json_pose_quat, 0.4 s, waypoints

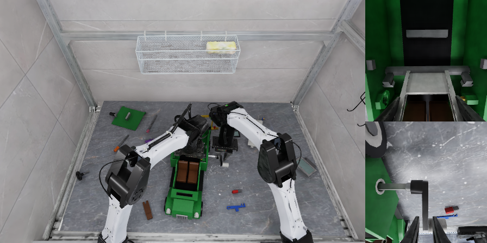R 348 -102 87, -27 4 -96, -14 -99 0, 19. L 364 37 99, 25 -4 -97, -14 -99 0, 70. Camera -111 65 899, 63 0 -78, 0 -100 0
{"right": {"position": [0.348, -0.102, 0.087], "rotation": [0.011, -0.988, 0.071, 0.138], "gripper": 0.019}, "left": {"position": [0.364, 0.037, 0.099], "rotation": [0.009, 0.989, -0.068, 0.129], "gripper": 0.070}}

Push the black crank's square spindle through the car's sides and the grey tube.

{"right": {"position": [0.344, -0.110, 0.158], "rotation": [0.139, -0.987, 0.008, 0.080]}, "left": {"gripper": 0.030}}
